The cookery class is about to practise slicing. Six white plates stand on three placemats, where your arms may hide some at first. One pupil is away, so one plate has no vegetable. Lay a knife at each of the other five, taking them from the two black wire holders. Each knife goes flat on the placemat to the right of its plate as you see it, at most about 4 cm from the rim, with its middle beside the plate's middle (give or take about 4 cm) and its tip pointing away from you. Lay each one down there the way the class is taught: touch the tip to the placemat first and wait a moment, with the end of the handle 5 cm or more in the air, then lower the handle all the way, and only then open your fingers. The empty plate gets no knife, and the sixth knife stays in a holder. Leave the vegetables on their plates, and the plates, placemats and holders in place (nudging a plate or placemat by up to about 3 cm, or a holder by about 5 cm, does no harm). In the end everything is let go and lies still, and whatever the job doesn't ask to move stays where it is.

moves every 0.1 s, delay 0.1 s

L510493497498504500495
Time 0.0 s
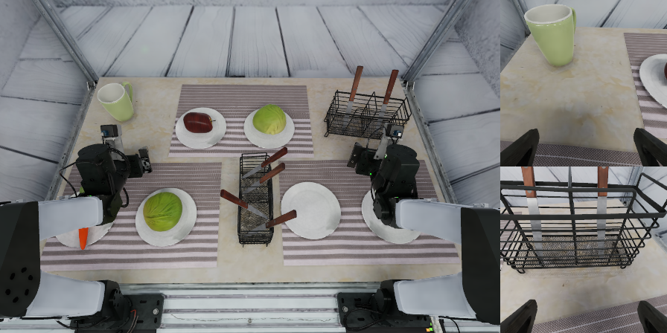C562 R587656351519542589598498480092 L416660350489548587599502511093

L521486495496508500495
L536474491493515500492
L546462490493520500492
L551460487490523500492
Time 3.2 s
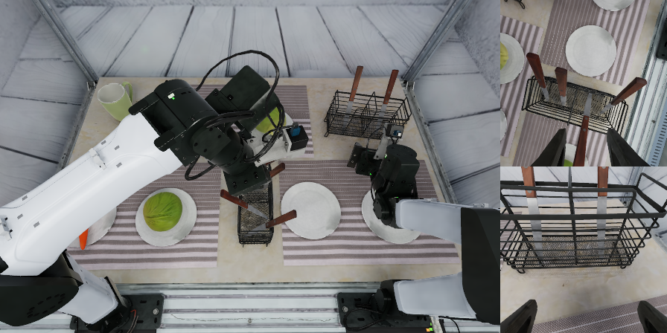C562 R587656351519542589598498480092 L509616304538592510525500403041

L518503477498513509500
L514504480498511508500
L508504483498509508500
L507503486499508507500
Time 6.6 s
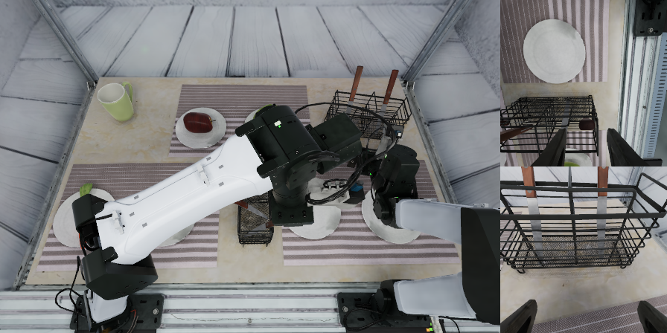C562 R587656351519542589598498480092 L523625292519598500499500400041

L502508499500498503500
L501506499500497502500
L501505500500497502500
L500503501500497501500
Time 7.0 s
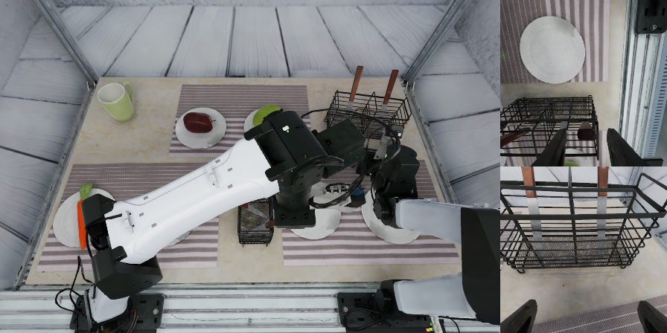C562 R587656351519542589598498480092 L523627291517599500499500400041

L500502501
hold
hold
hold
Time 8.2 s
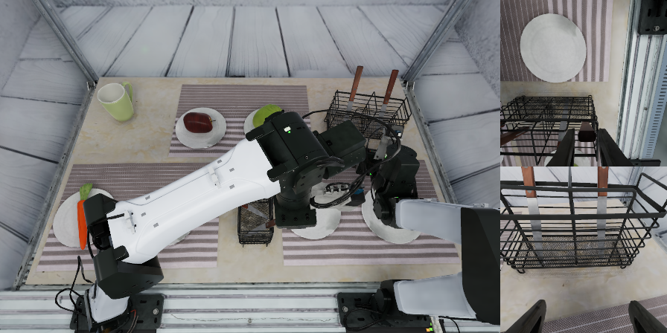C562 R587656351519543589598498480073 L523627292516599500502500400021

R500500500500500500492 L500500500500500500492
R500500500500500500492 L500500500500500500492
R500500500500500500492 L500500500500500500493
R500500500500500500492 L500500500500500500495
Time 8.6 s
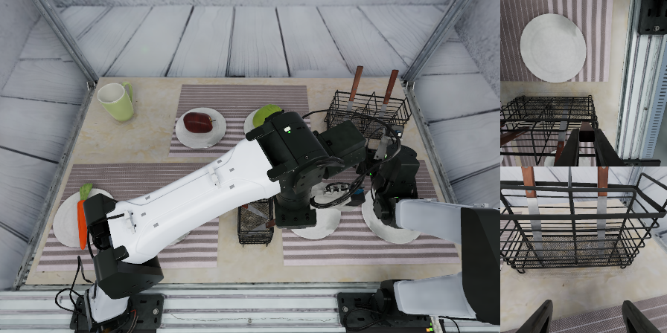C562 R587656351519543589598498480061 L523627292516599500502500400016

R500500500500500500492 L500500500500500500495
R500500500500500500492 L500500500500500500506
R500500500500500500492
R500500500500500500492
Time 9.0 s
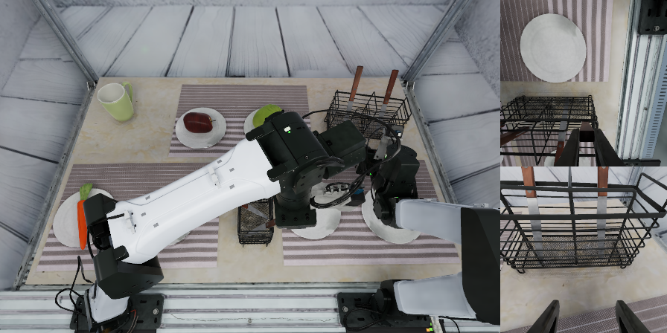C562 R587656351519543589598498480048 L523627292516599500502500400016

R500500500500500500492
R500500500500500500494
hold
hold
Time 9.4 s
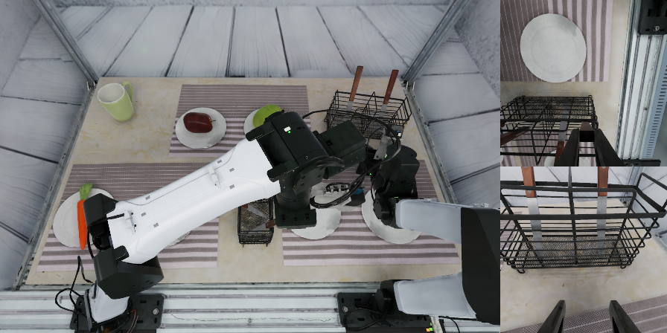C562 R587656351519543589598498480040 L523627292516599500502500400016

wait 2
R495497500499495500500 L499489501500498497500
R490494500499491500500 L498478503500496493500
R483489499498485500500 L496464504500494489500
R479483500499481500500 L492453504501492485500
R481483500500482500500 L490450504501492485500
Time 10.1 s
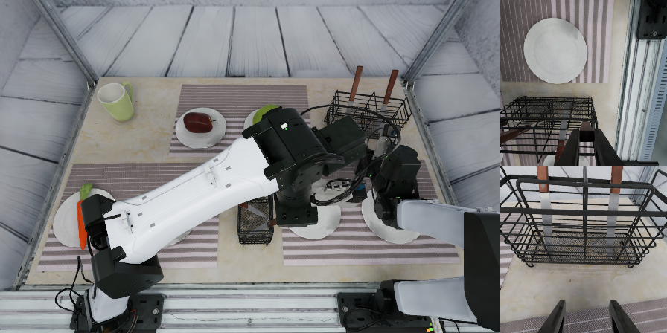C562 R584656350512545589599498488040 L524624292519598501504500400016

R479483501499481500500 L486443502502491483500
R477483501499480500500 L484440500502491481500
R479483501499481500500 L484447499502492483500
R478481500500481500500 L481447499502491483500
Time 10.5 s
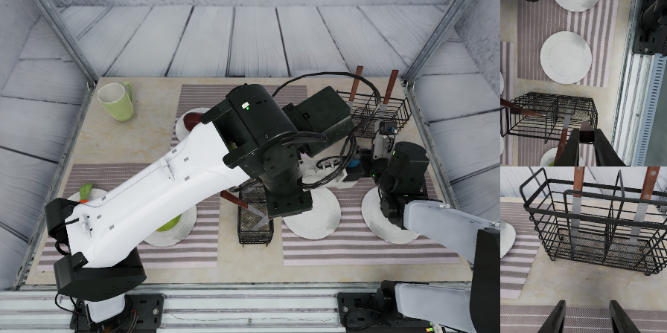C562 R578653349496546589600499505040 L521612294531595505513501401016

R477482499499479500500 L480449499502490483500
R479483498500481499500 L483455499501491485500
R480482498500481499500 L480454498502491485500
R480483497500481500500 L477453497502491484500
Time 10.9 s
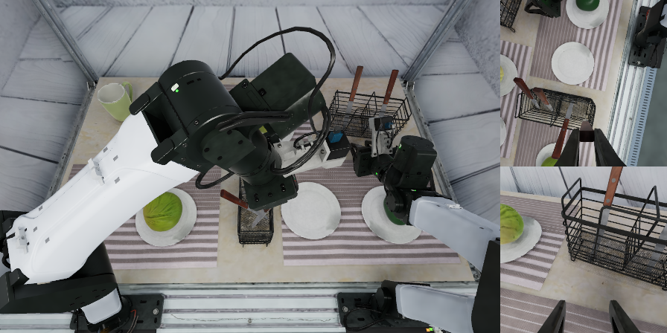C562 R572649349479548585597500524040 L515599294543590510524500403016

R479482496500481500500 L473449497503490484500
R484484497501485500500 L478457497503492486500
R484484496501485500500 L475459496503492486500
R484484496501484500500 L473462496503491487500
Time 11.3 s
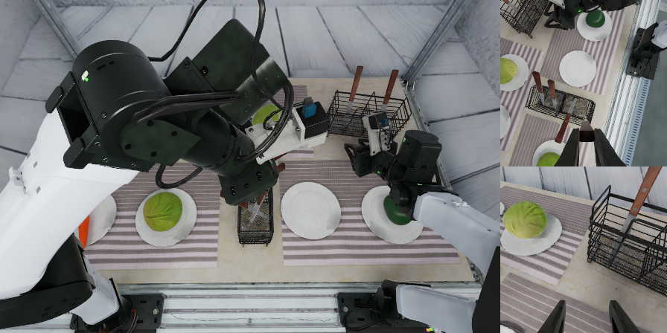C562 R568647348467549580593500538040 L508588294551584517532499405016

R482481496501482500500 L467459496503489486500
R485482497501486500500 L474465496503492488500
R484484495501485500500 L471468496503490488500
R483485493500484500500 L467470497504489488500
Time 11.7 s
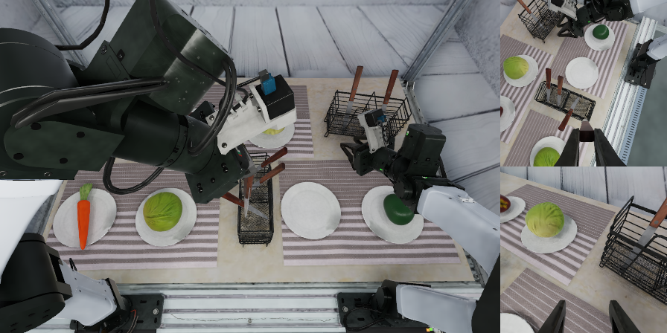C562 R564645347458550576587500549040 L501580293556579523540498408016

R480483492501482500500 L462469498505487488500
R479481492501480501500 L457467500507485487500
R478483491500479501500 L456469502508484487500
R478486490500479501500 L457475504508483488500
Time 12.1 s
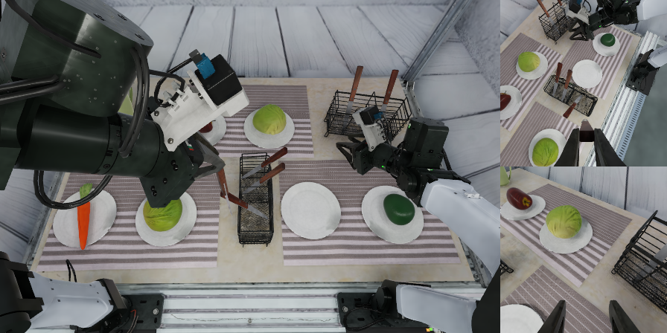C562 R560641346447549569579500561040 L489574292559574531551496414016

R477489488499479501500 L458481507509483489500
R476491486498479501500 L458486509509483489500
R477490487498480502500 L461488511509484490500
R477489487498479502500 L462491513511484490500
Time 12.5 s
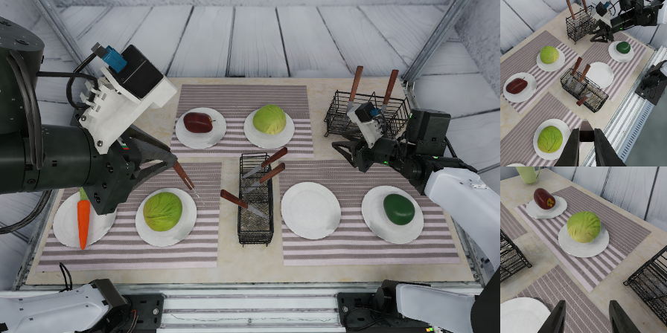C562 R555637344436549559568499574040 L474572293556570545566495425016

R474489485498478502500 L465495515512484491500
R475490484498478502500 L468499515512486492500
R475490483498479503500 L472501517513487492500
R475490482498479503500 L475504520514488493500
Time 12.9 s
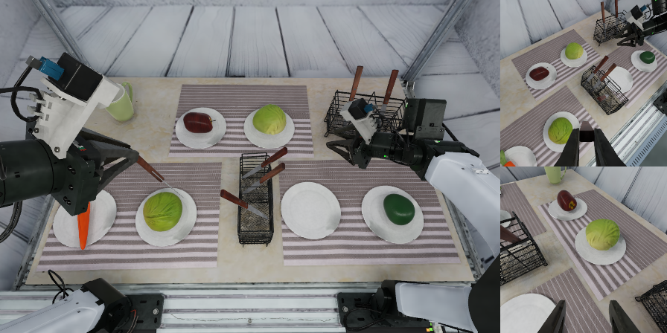C562 R549634342426550546552499586040 L459577297547565560582494442016

R475489482498479503500 L476508521515489494500
R481491484498484503500 L486498517514494495500
R481491484497484504500 L487497518515495496500
R480491483497483504500 L486499520516495497500
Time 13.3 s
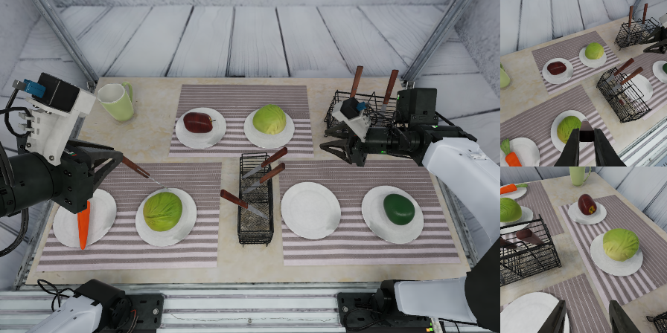C562 R544632339420550534538498592040 L451584302540561568588494454016

R477488483497481504500 L479510522515491498500
R482490484497485504500 L485503517514494499500
R482490483497485504500 L485499517515495499500
R481490482497484504500 L482500519516494499500
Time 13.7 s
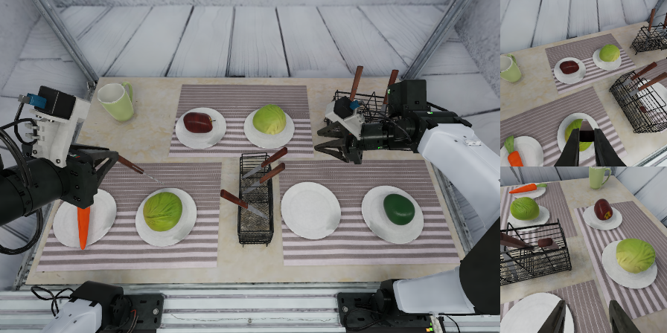C562 R540630338417550524526498596040 L445593306532560573593495463016

R477488482497481505500 L476509521515491499500
R482490483496485505500 L484502516514495500500
R483490482496486505500 L485499516515495501500
R484490481495487505500 L482500517517494501500
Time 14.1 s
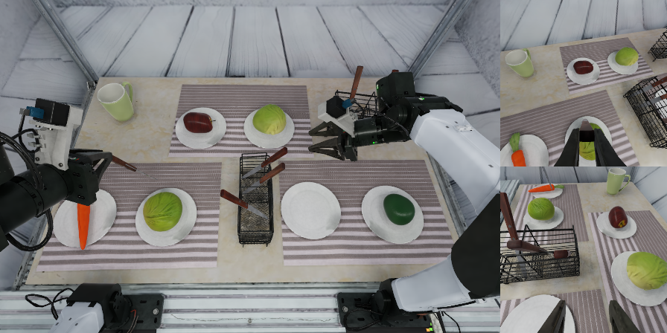C562 R535629336414550512513497599040 L437601311524557578596495474016

R481488482496485505500 L475509519516492501500
R485489484495488505500 L481501515514495502500
R490492486495492505500 L482498516515495502500
R495493488495496505500 L481499517516495503500
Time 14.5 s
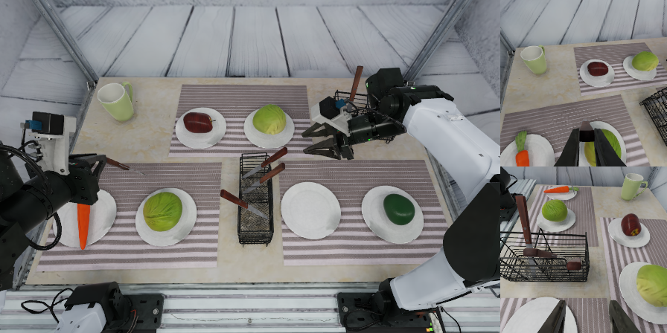C562 R531627334413549503501497600040 L430608314516553583599495484016

R495493490495497505500 L475511518515492503500
R495493492495498504500 L481503515514495503500
R495493492495498504500 L483499515515496504500
R496494494496499504500 L485495515516496504500
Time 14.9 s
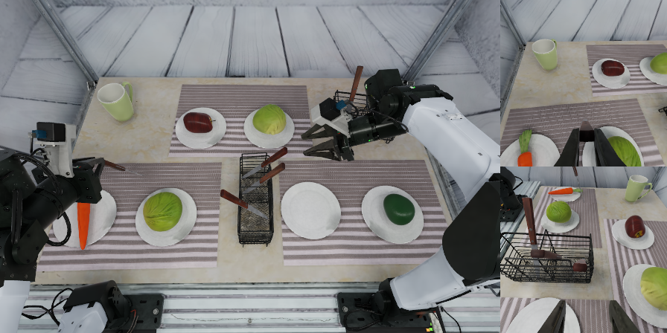C562 R531627332412548500499498600040 L423618318509552585600495493016

R497496496497499503500 L484501514515496504500
R498498498 L485501512513496504500
L489491510513497504500
L493487509513499504500
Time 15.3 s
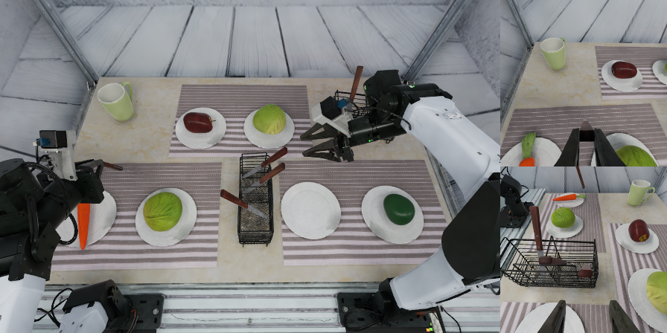C562 R530625331411546498498501600040 L419625320504549587600496498016

L494489508512499504500
L494494506510499504500
L494494505509499503500
L494492505510499503500
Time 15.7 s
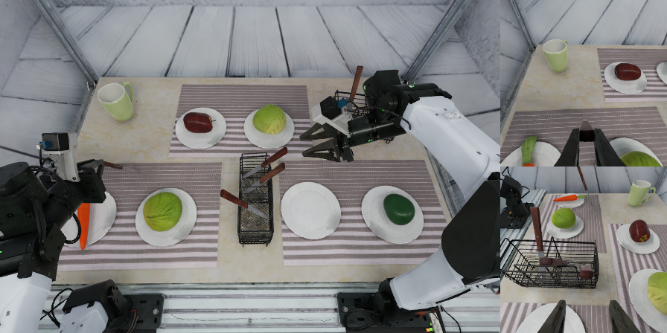C562 R530625331411545498498502600040 L418627321503547588600497499016

L494491506510499503500
L496493505509499503500
L496491505509499503500
L496489505509499503500
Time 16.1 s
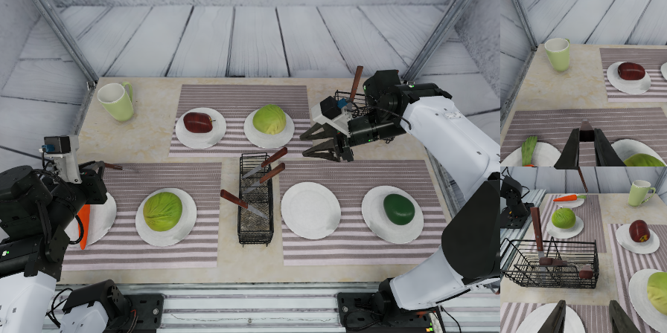C562 R530625331411545498498502600040 L417630322502545589600497500016

L497487504508499503500
L497486504508499503500
L497487504508499503500
L497487503508499503500
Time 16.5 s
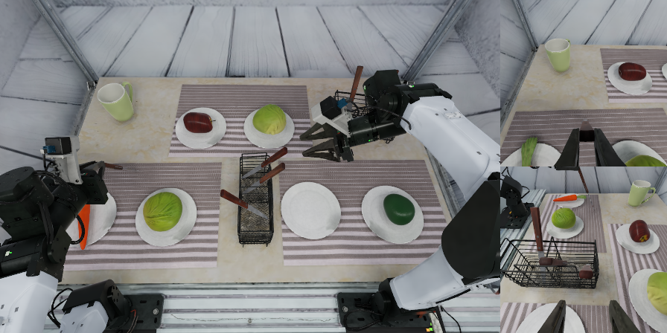C562 R530625331411545498498502600040 L417630322501545590600498500016

L497487503507500502500
L498488502506500502500
L498489502505500502500
L500493501504500501500
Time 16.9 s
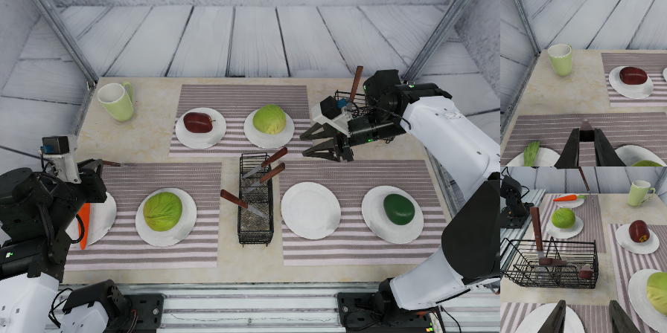C562 R530625331411545498498501600040 L416628323500541591600499500016

L500497501
hold
L500502500
L500502500
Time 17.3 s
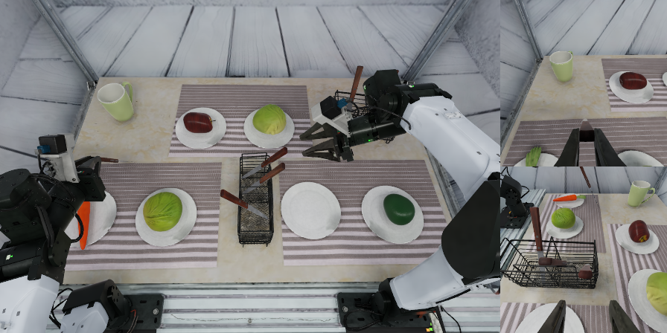C562 R530625331411545498498501600040 L416626323500538593600500500016

L500503499
L500503499
L500502499
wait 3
R493504499 L501507498
R486507499500500498500 L501512497
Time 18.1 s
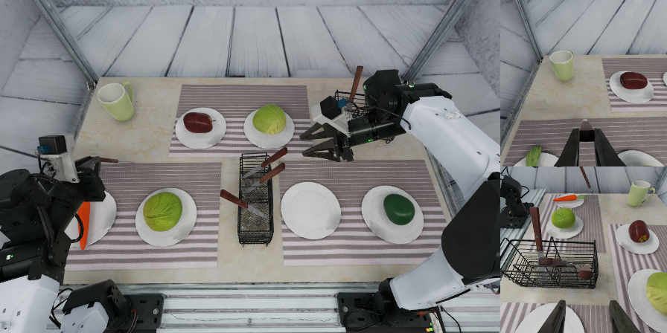C562 R529625331411545498498501600040 L416627323499538592600500501016

R474512498499500497500 L501516490
R468516497499501496500 L500513485
R478512499499503497500 L501507480
R491504502501504498500 L502507478
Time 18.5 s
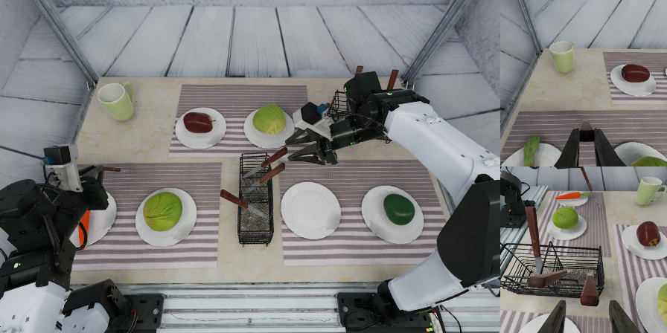C562 R519631329413548493494503600040 L415632319498538592600499503016

R501497504502504499500 L504511476
R504496503502504500500 L504514475498503501500
R505497500 L505515480496504501500
R505497499 L506514485496504500500
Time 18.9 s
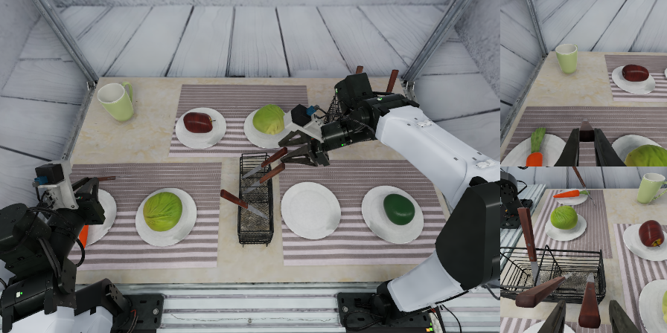C562 R518631330413549496496503600040 L414632311496535594600500504016

R504498499 L507511491496504500500
R503499500 L507508494498504500500
R501502500 L505508496497503500500
L504508497497502500500
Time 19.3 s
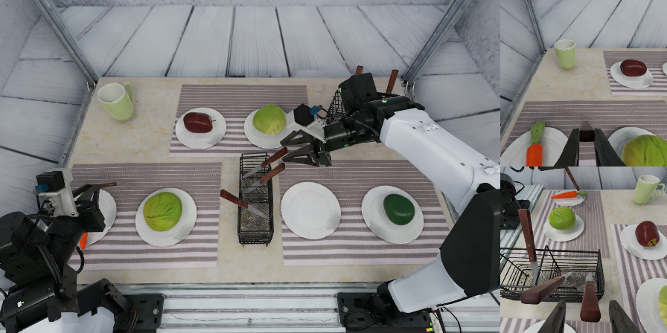C562 R519630330413549498498502600040 L415633310498535594600500502016

L504508497497502500500
L504508497497502500500
L504509496497502500500
L503509497497502500500
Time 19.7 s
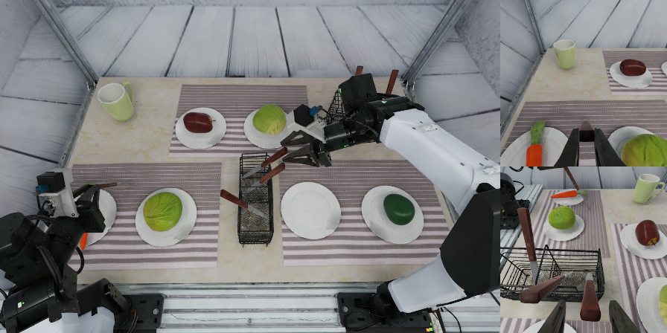C562 R519630330413549498498502600040 L415633309498535594600500502016

L503509497497501500500
L502509497497501499500
L502509497497501499500
L502509497497501499500
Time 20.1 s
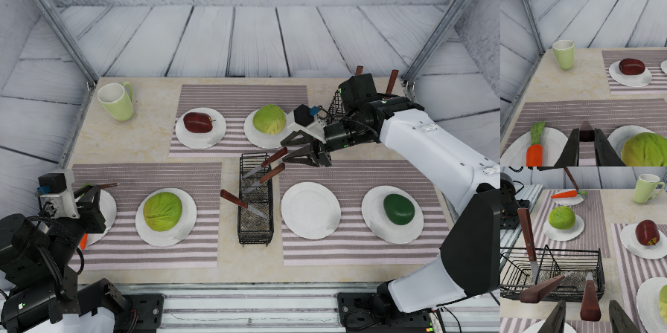C562 R519630330413549498498502600040 L416634309499535594600501501016

L502509497497500499500
L502509497497500498500
L501513491492500498500
L501517485487500498500
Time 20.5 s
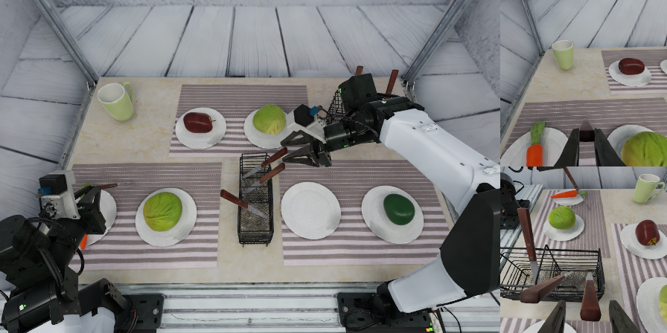C562 R519630330413549498498502600040 L416634309499535594600502500016

L501523476480500498500
L501527469474500499500
L502532466471500499500
L502534465469500499500
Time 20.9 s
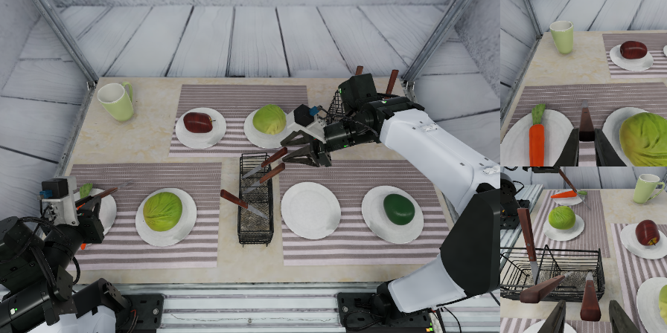C562 R519630330413549498498502600040 L416638303499549587600501501016

L502536466469500499500
L501537467468499500500
L499536470469499501500
L498532474470499502500
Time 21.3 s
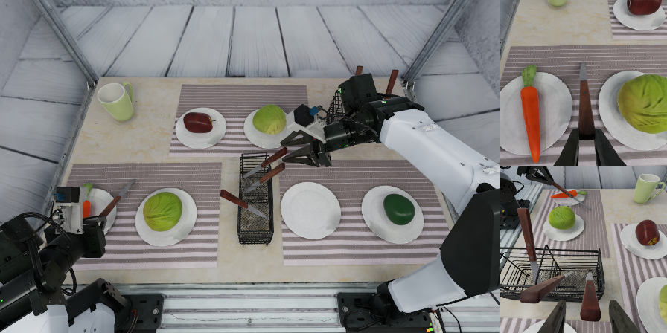C562 R519630330413549498498502600040 L417649295501572569600498500016

L496530478471499503500
L494527481473499504500
L492526484474498505500
L491526487475497505500
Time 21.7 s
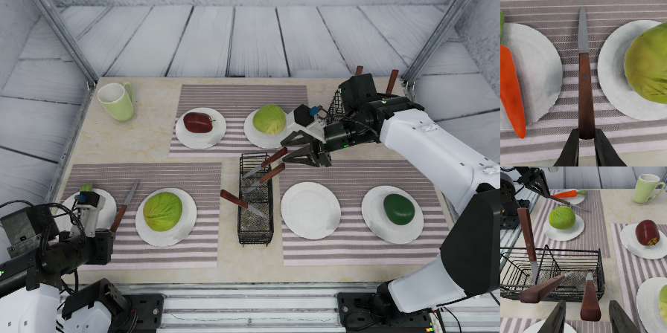C562 R519630330413549498498502600040 L418662287504591541600497497016

L491526490476496505500
L490523494479496505500
L490518497485496506500
L490513500491496506500
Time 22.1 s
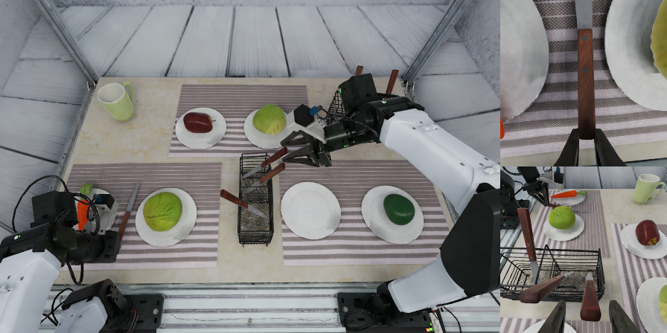C562 R519630330413549498498502600040 L419670284506598518600495496016

L490510503496496506500
L490509504499496505500
L491509504499496505500
L492508505500497505500
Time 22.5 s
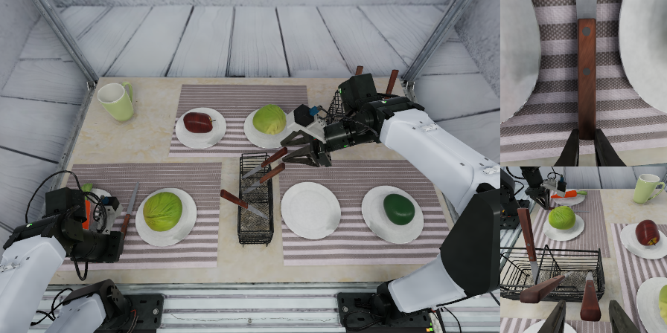C562 R519630330413549498498502600040 L418674283504599511600496497016

L492506505500497505500
L492506505499497504500
L492505505497497504500
L493504504496497504500
